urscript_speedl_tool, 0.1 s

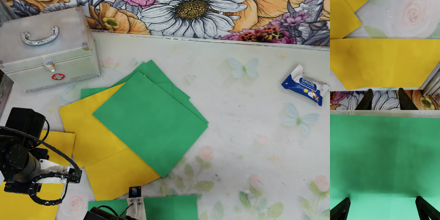R -66 753 -28, 2 100 -1, 100 -2 8, 94. L -326 668 114, -22 97 2, -9 0 -100, 39. Camera 772, 0 92 40, 100 0 0

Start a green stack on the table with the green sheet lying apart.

speedl(in_tool([-0.002, 0.002, 0.008, -0.02, -0.02, 0.01]), a=5) # right
rq_move(1) # right
speedl(in_tool([0.000, 0.000, 0.000, 0.00, 0.00, 0.00]), a=5) # left
rq_move(148) # left
